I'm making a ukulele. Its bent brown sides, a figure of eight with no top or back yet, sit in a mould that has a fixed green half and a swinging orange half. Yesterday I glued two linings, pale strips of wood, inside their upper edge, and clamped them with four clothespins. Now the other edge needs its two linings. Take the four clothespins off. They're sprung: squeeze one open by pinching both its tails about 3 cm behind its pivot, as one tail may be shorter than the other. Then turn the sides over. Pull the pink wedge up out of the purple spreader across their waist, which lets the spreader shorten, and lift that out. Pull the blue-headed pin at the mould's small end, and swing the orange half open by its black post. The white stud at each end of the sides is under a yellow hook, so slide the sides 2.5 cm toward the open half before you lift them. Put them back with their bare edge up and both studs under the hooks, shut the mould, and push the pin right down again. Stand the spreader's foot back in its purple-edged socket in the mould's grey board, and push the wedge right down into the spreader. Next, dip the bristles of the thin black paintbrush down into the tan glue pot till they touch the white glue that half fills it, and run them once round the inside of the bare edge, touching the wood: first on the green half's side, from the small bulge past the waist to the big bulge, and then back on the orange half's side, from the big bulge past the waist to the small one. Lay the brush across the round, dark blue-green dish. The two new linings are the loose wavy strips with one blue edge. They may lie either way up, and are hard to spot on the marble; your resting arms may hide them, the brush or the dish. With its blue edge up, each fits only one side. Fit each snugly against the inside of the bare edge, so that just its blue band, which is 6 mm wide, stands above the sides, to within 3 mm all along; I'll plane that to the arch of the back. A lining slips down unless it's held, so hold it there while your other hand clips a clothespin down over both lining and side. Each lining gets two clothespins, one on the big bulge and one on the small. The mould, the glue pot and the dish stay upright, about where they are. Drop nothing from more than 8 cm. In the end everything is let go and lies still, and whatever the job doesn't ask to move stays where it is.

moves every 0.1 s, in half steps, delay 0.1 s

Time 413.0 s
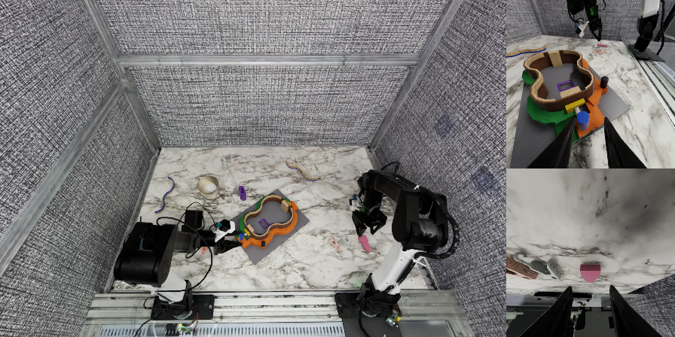C550 R608707341507592461598500518049 L488705337594531515517497401038

L502496524509492505500
L500500517507494504500
L502500513507496504500
L502502511506498506500
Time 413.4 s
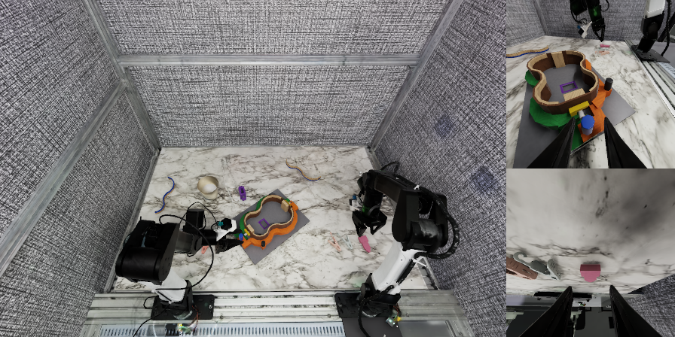C550 R608707341507592461598500518049 L488704339593531518519499402038

L501502509504498506461
L500502506503498503462
L500498506504498501483
L501498504502500501485
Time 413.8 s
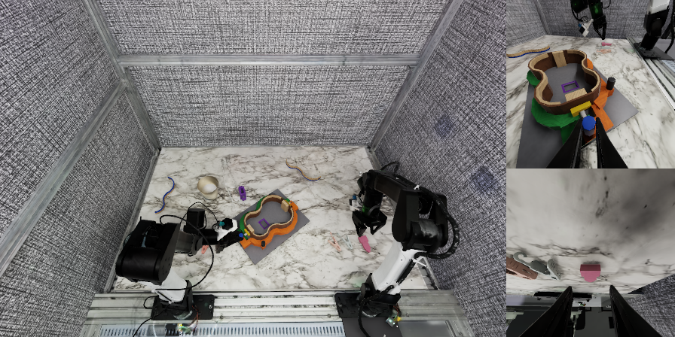C550 R608707341507592461598500518049 L488704340593532519520501402016

L501498504502500501485
L499498504504500501485
L499484504
L499470504
L501456504
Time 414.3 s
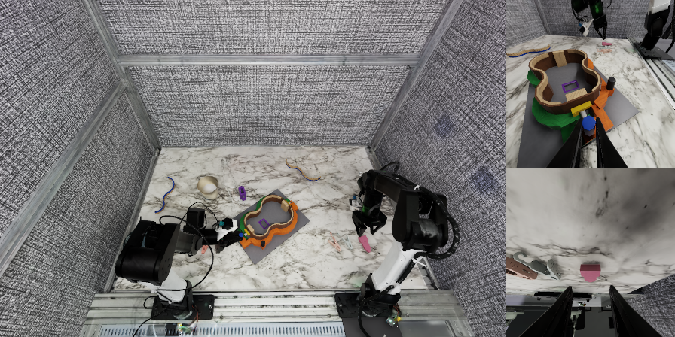C550 R608707341507592461598500518049 L488703340592533520520501402016

L501450503
L501450503
L500450500
L500470494494502498490
